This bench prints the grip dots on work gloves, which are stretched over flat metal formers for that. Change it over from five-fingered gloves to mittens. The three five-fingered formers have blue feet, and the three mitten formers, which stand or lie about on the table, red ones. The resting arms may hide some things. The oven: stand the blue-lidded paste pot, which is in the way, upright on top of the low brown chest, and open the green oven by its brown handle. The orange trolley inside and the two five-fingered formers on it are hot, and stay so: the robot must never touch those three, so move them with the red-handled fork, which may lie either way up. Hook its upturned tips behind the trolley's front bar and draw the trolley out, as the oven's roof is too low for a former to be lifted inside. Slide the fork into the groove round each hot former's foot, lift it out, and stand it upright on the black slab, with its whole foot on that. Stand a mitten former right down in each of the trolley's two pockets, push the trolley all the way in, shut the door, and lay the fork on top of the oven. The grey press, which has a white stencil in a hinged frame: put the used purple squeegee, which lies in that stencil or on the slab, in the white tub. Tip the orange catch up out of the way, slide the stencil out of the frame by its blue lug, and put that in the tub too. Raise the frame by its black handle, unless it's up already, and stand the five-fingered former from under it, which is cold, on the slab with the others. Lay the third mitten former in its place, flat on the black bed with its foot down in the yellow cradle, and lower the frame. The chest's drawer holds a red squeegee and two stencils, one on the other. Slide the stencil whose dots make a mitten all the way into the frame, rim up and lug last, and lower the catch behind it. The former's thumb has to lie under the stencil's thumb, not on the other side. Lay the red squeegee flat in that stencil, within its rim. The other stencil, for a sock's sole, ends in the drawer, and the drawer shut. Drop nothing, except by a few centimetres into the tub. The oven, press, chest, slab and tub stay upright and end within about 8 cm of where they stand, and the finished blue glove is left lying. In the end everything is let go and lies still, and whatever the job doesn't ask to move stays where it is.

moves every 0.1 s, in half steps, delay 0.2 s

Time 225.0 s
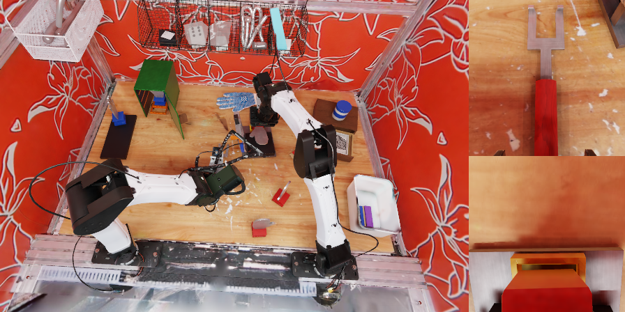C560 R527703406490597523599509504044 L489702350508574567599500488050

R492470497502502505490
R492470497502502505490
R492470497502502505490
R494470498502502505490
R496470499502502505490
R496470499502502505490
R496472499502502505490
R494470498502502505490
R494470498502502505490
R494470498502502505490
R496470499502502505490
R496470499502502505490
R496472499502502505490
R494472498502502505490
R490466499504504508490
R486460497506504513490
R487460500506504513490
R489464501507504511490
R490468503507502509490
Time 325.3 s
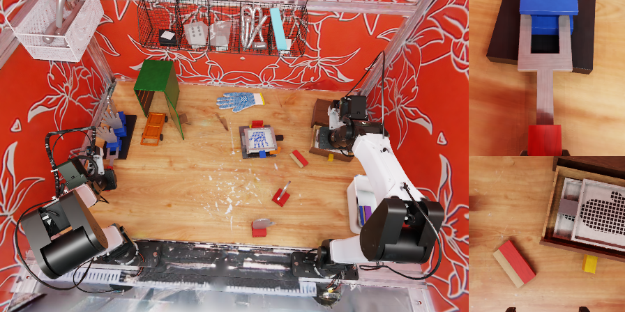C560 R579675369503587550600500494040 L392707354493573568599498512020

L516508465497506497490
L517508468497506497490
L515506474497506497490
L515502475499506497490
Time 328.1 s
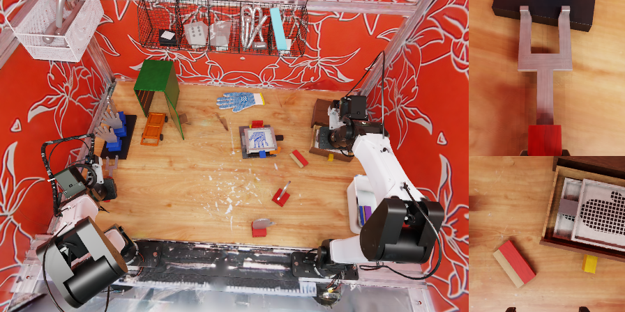C560 R579675369503587550600500494040 L395705343492577563599497517020

L606424530506524500490
L589450529506518500490
L571468529507512498490
L563464537513508500490
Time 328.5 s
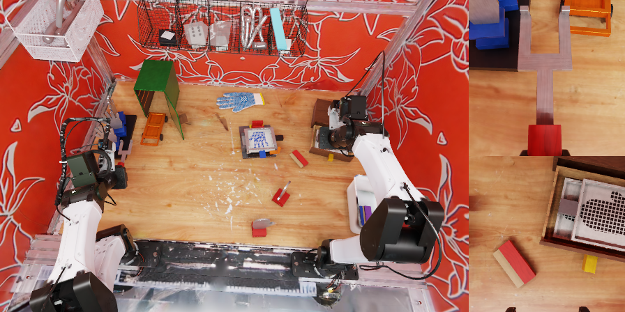C560 R579675369503587550600500494040 L410689349499573569600500501020

L597468555520518498490
L630472570527526496490
L650504569525534494490
L649530564522534493490
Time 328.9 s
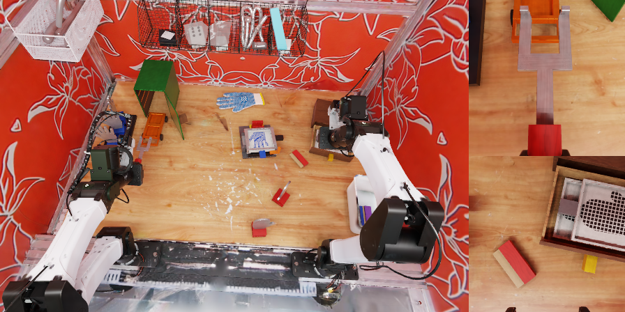C560 R579675369503587550600500494040 L426688352508573568599500488020

L609546546517522493490
L576548531513516494490
L553532529517510493490
L551526530517510493490
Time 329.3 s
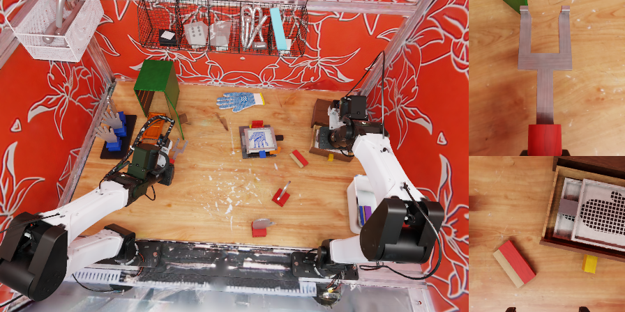C560 R579675369503587550600500494040 L448700357522574563595499468020

L540532520515508494490
L525534513510506495490
L508532503507502498490
L501528496503502499490
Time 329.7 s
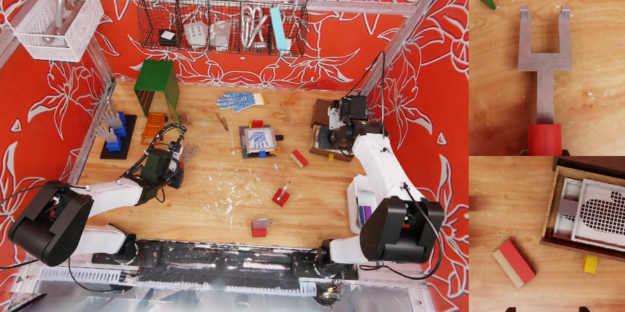C560 R579675369503587550600500494040 L453709358525574563593499464020

L503512499
L501508496
L501504496
L501502496
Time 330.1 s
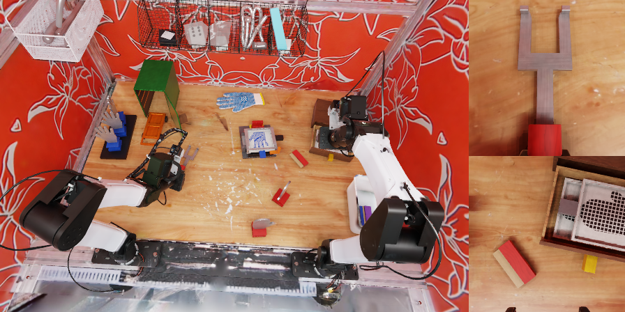C560 R579675369503587550600500494040 L454713359525573564593499464020

L502502494
L502502494
L501502496
L501502496
L502502494
L501502496
L501502496
L502502494
L502502494
L501502496
L502502494
L502502494
L502502494
L501502496498502499528
L501502496498502499528
L501502496498502499524
L502502494
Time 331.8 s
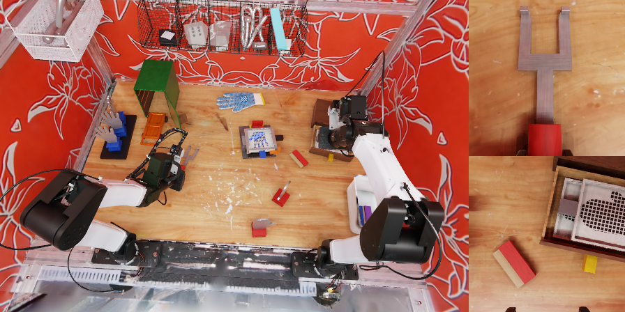C560 R579675369503587550600500494040 L454713359525573564593499464035

L502502494
L502502494
L491502476492502504500
L481502457487500508500
L477500445484500509500
L472504440482500511500
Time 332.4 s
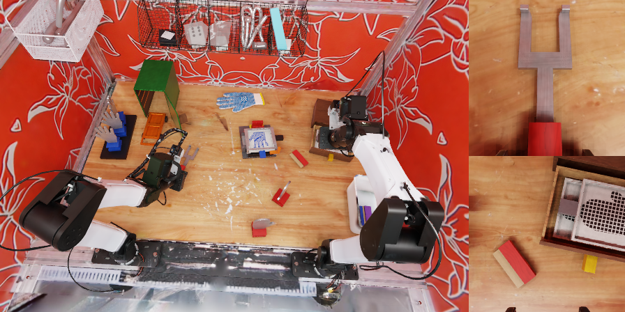C560 R579675369503587550600500494040 L453712358525573563593499464047

L472484433482504511500
L475458430483508511500
L520436450488534511540
L564432474489558513540
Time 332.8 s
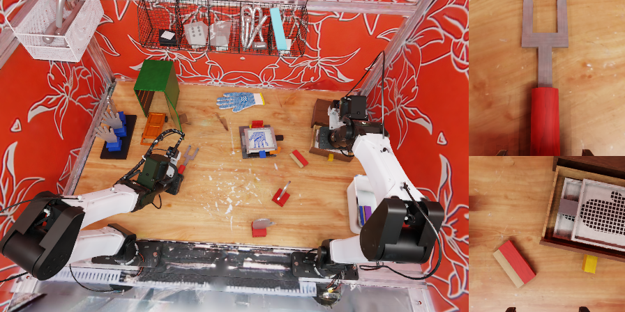C560 R579675369503587550600500494040 L451708352524576560593499464047

L599446488486576516525
L615462487483586518500
L617472479484590516500
L618468477485592512500
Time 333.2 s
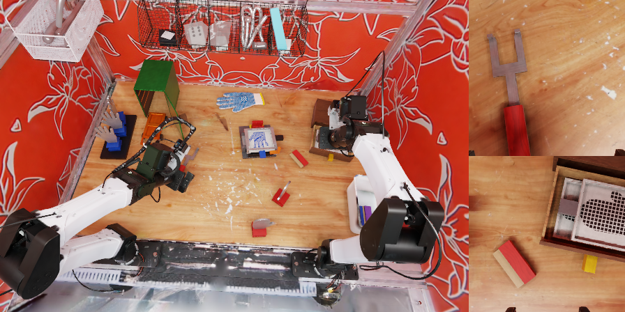C560 R579675369503587550600500494040 L458695351533577554585502447088

L620468472487592508500
L620470465487594506500
L619476456487594502500
L616480451485594499500
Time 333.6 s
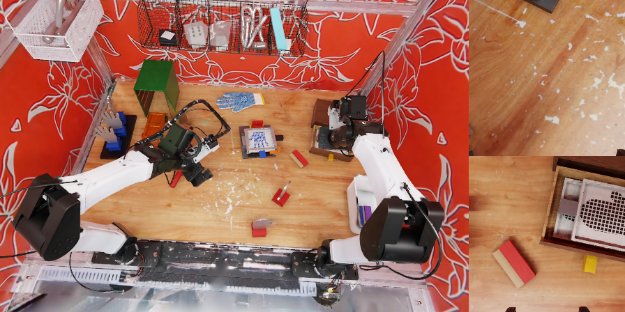C560 R579675369503587550600500494040 L480689352547583530551502414090

L615484442485592495500
L613484437486592491500
L610486428486592487500
L607488423484592484500
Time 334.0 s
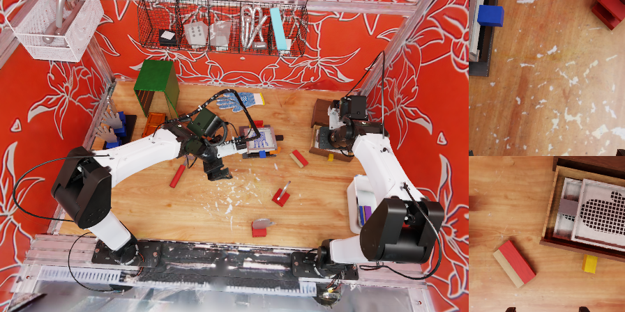C560 R579675369503587550600500494040 L500684350555583504510498401090

L604492420482588479500
L599496416481584476500
L582500421482572479500
L570500427484560480500
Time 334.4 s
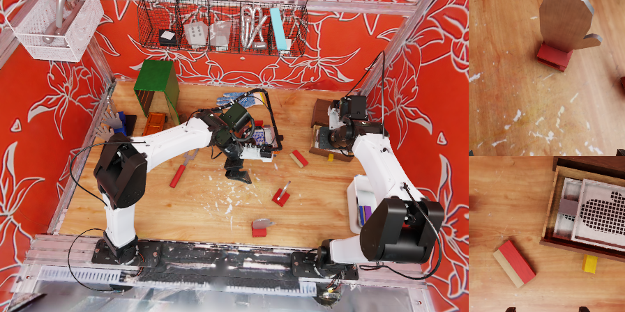C560 R579675369503587550600500494040 L520683343557579477468496405090

L553502451491542484500
L543502475496526486500
L524502487495516490500
L510502489494510494500
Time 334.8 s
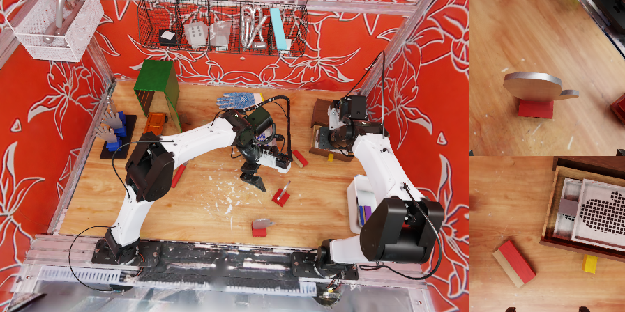C560 R579675369503587550600500494040 L533683337556573461444499417090

L503504486493508495500
L501504485492506497500
L501504485492506497500
L501504485490506499500
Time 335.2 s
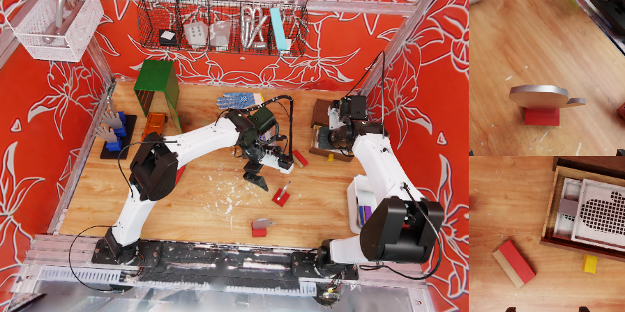C560 R579675369503587550600500494040 L535683337557572460442501419090

L501504485490506499500
L501504485490506499500
L501504485492506499500
L501504485492506499500
L500504487492506499500
L500504487492504499500
L500504487494504500500
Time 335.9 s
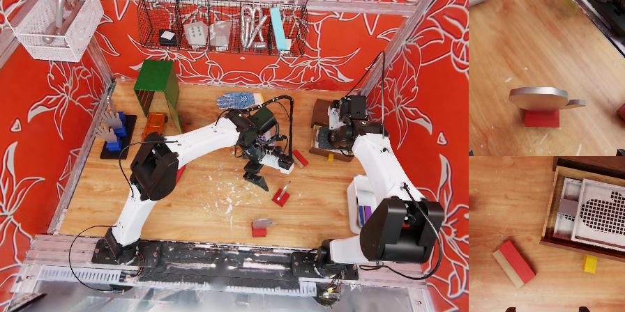C560 R579675369503587550600500494040 L535683337557572459441501419090

L498504489494504500500
L499504489494504500500
L499504489494504500500
L498504489494504500500
L499504489494504500500
L498504489494504500500
L499504489494504500500
L514518484492502497500
L529532478493502495500
L535548472495502496500
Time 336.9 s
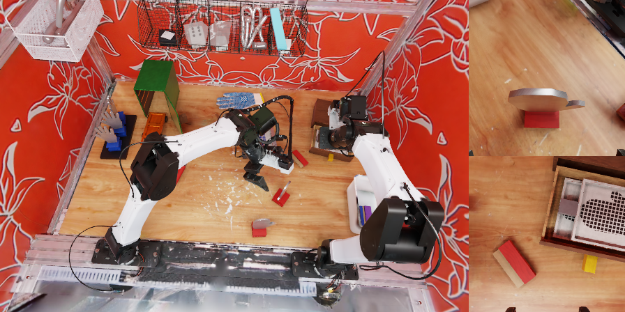C560 R579675369503587550600500494040 L535683337557571459440501420090

L535560466494502500500
L531560466492502504500
L526552473493500502500
L518544479495500502500
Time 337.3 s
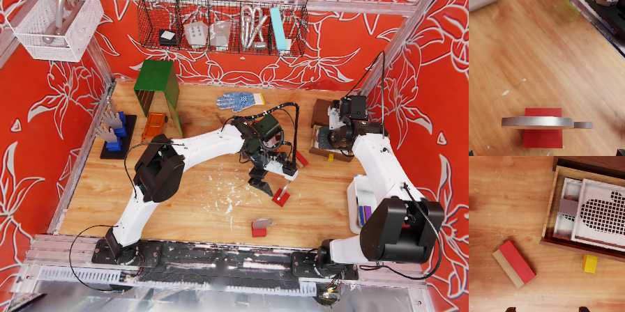C560 R579675369503587550600500494040 L540688333558570458439503421090

L511538481494500504500
L507534481494500504500
L502534482494502506500
L500530483494502506500
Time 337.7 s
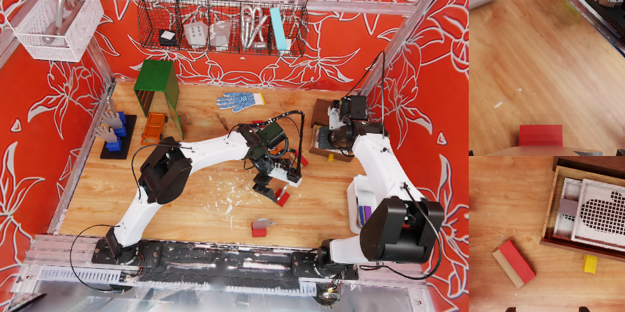C560 R579675369503587550600500494040 L543692330558570457439502421090

L496528486495500507500
L497522490496500505500
L498510495
L497502497499500504500
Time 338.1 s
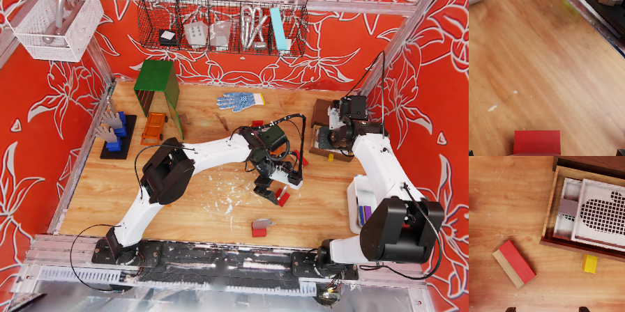C560 R579675369503587550600500494040 L544694329557570456438501421090

L497502497
L497502497
L497502497
L497502497
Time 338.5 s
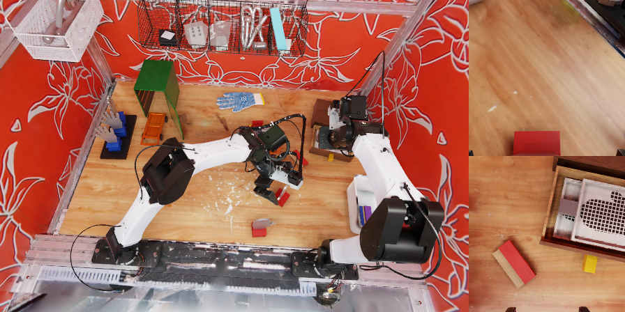C560 R579675369503587550600500494040 L544694329557570456438501421090

L498502499
L498502499
L499504497
L499506497
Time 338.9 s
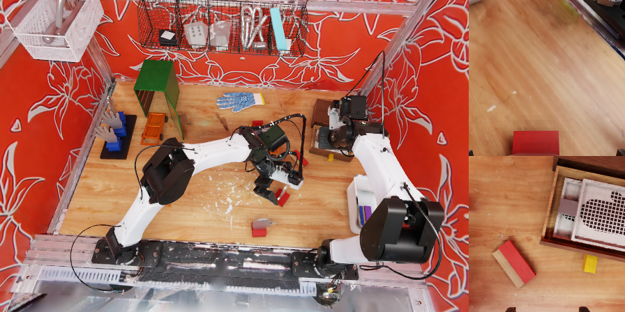C560 R579675369503587550600500494040 L544693329557570456438501421090

L497506497
L497506497
L497506497
L497506497
L497506497
L495512496
L491518495498500506500
L490522492498500506500
L490520492498500506500
L492520493498502506500
L499504497499500502500
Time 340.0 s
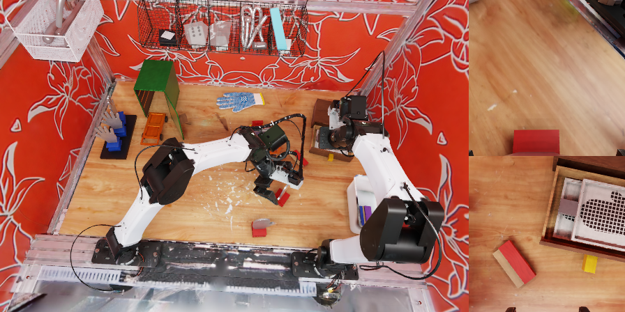C560 R579675369503587550600500494040 L543694329556570456439500421090

L503496503501500498500
L505496504501500498460
L504496501501500498460
L504496501501500498460
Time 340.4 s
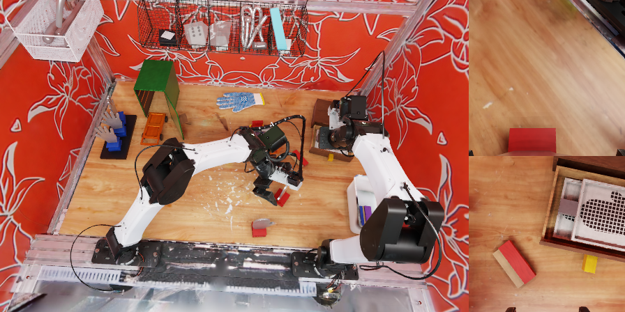C560 R579675369503587550600500494040 L543694329556571456439499421081

L504496501501500498460
L504498501501500498460
L504496501501500498460
L504498501
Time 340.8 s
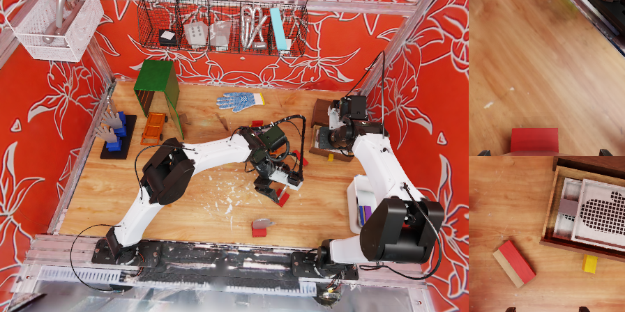C560 R579675369503587550600500494040 L543694329556571457439500421068

L504496501
L504498501
L504498501
L504496501
L504498501
L504496501
L504496501
L504496501
L504498501
L504498501
L504498501
L504496501
L501474498
L498450495499500496490
L496420501499496496490
L495392507501492492490
L464364511503478486490
L428344511504464482490
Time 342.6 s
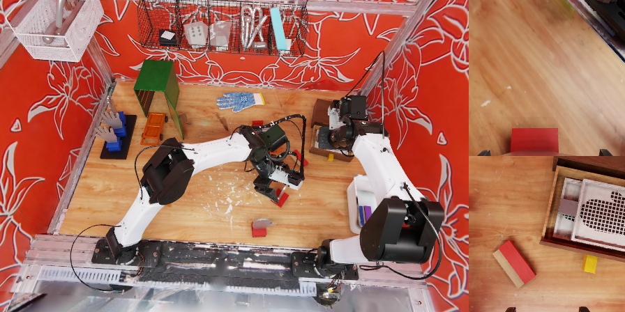C560 R579675369503587550600500494040 L542693329554572456439497421068

L384342517504450482490
L365352536504440482490
L357378552503434484490
L353402557502432488490
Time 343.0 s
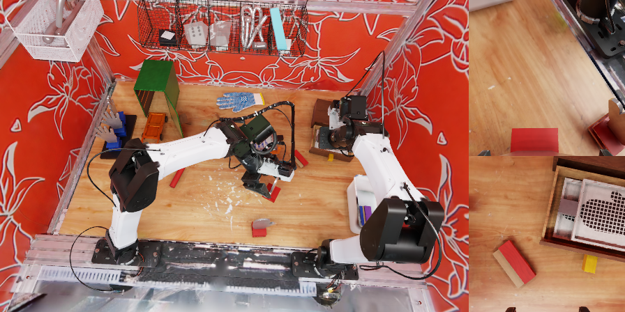C560 R579675369503587550600500494040 L529675328562570465453498412068

L352420561501430490490
L349428564501428492490
L347434574503426491490
L347440581503426491490
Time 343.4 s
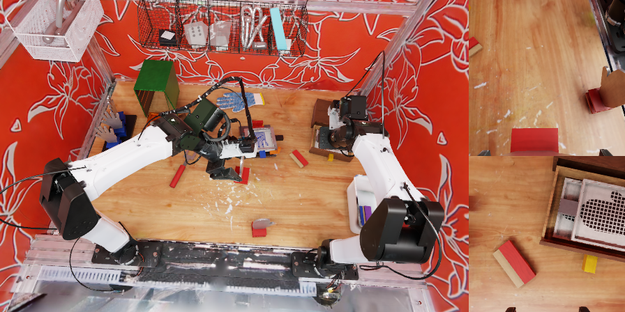C560 R579675369503587550600500494040 L505660336573568490487500401068

L350452592506424489490
L353460600506422489490
L355470613510420489490
L359470625515420488490
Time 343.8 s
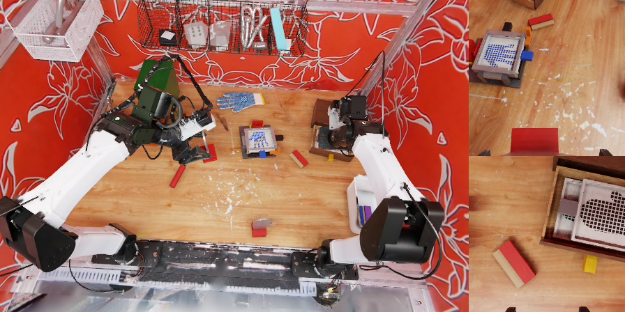C560 R579675369503587550600500494040 L480652350573565522528501404068

L361478638517418487490
L364480648519418488490
L370494656521418488490
L372504663519418488490
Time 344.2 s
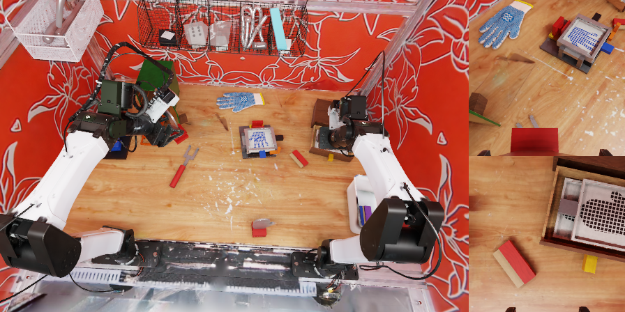C560 R579675369503587550600500494040 L456651369558563551566500425068

L378510663521418488490
L381506666525418488490
L396514665527424490490
L409518665527430490490
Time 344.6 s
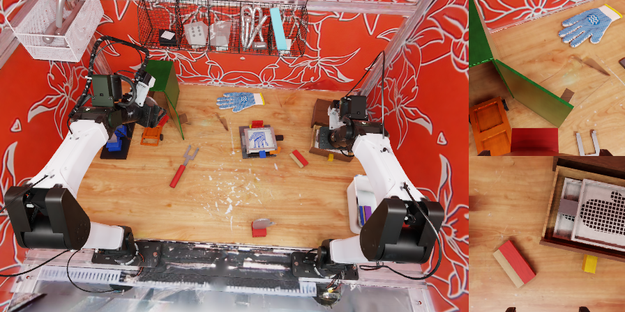C560 R579675369503587550600500494040 L438659390536563569590497456068

L435516645528448493490
L458508627529462495490
L475514578524476498490
L485522543517488500490
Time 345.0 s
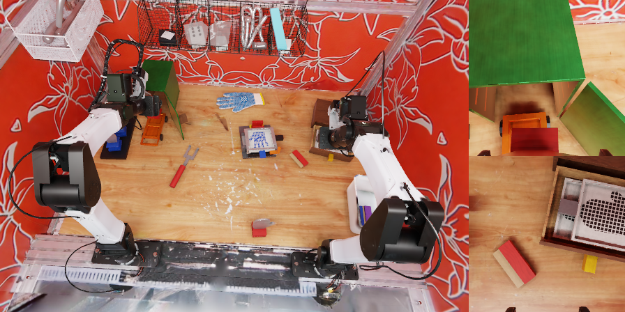C560 R579675369503587550600500494040 L428675410516564575599494484068

L487502525516492501490
L492488518515496501490
L492486512510496501490
L494490506506498500490
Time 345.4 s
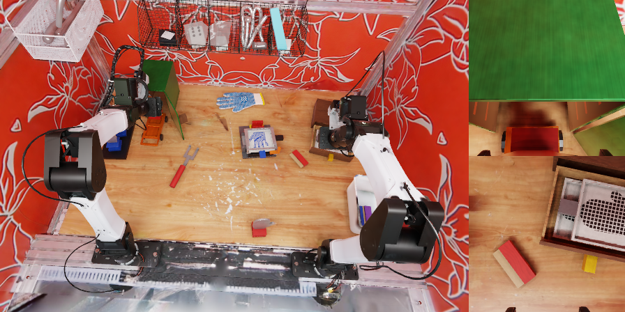C560 R579675369503587550600500494040 L426682415512564576599494490068

L494490506506498500490
L494488506506498500490
L493488508508498501490
L490486509508498501490
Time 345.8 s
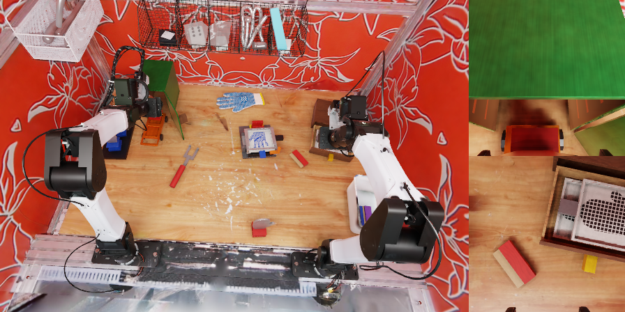C560 R579675369503587550600500494040 L426683415511565575599494490068

L492486510508498501490
L492486510508498501490
L495486509508498501490
L492486510508498501490
L494484511508498501490
L492484510508498501490
L494484511510498501490
L494484511510498501490
L494484513510498501490
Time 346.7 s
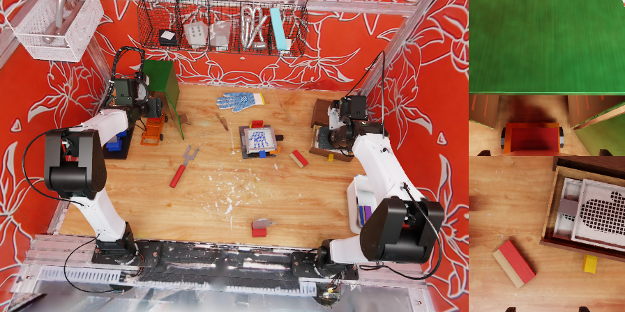C560 R579675369503587550600500494040 L426683415511565575599494490068

L492484512510498501490
L486484516514496503490
L480486521520494503490
L479492518518494502490
L483498513516494503490
L482480509516496501490
L482462504519498500490
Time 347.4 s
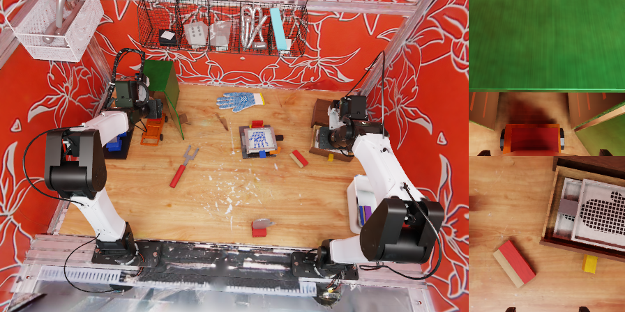C560 R579675369503587550600500494040 L426685415511564576599494490068

L479472505514496503490
L475482506507494505490
L478482509506494506490
L487480513506496506490
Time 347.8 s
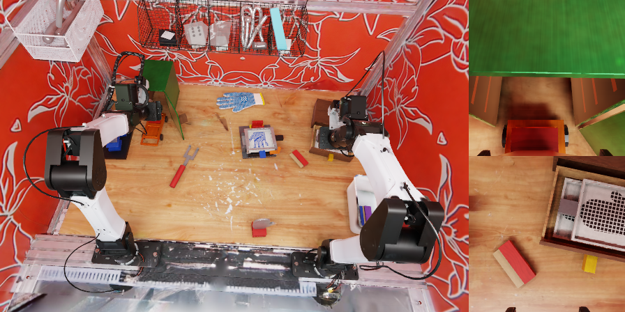C560 R579675369503587550600500494040 L425687414511564576599494491069

L494478517506498506490
L499480521506498506490
L497480520506498506490
L496480518508498507490
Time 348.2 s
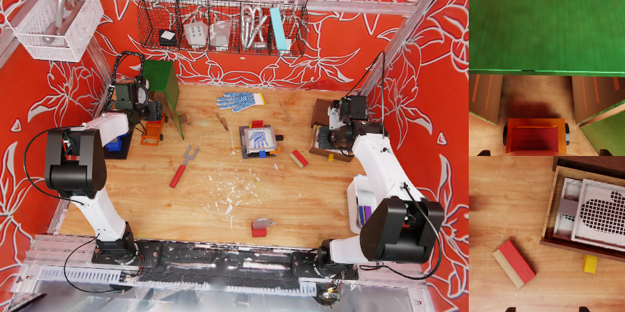C560 R579675369503587550600500494040 L425687414510566575599494492069

L495476515511498506490
L495482513509500505490
L497486509508500503490
L498492506506502502490
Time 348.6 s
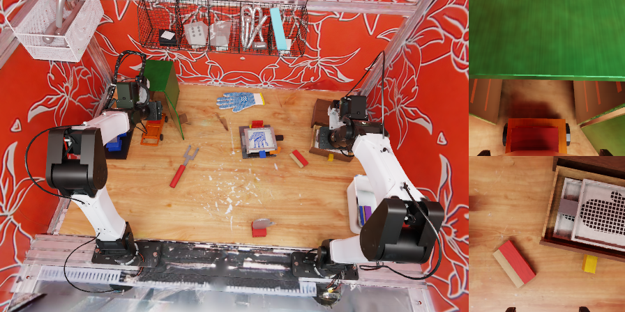C560 R579675369503587550600500494040 L425687414510567574600495492069

L498492506
L498492506
L498492506
L498492506
L498492506
L498492506
L498492506
L498492506
L498494506
L496492505
L496492505
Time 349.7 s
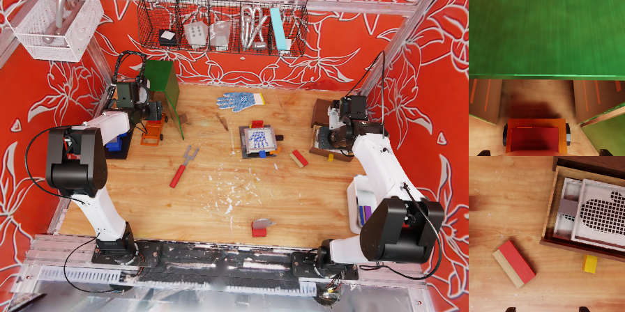C560 R579675369503587550600500494040 L425687414510566574600495491069

L497494503
L497494503
L497494503
L497494503502500501514
L497492503502500501514
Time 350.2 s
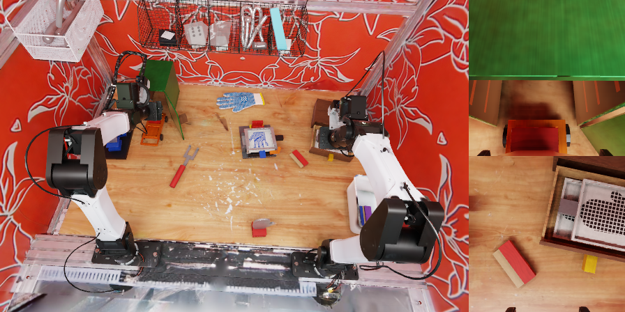C560 R579675369503587550600500494040 L426687414510566575599496491069

L497494503502500501513
L497496501
hold
hold
